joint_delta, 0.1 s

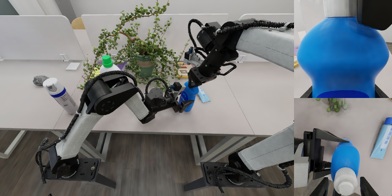R joints 20 89 83 -69 -3 -10, 308 -189 180, 23 13 -96, 50 -87 0, 47. L joints -52 138 65 74 16 -1, 317 -180 87, 37 -93 3, -93 -37 1, 72. Camera -86 2 548, 64 3 -77, 3 -100 -1

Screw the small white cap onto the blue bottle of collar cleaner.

R497487499530490489499 L500500500500500500460
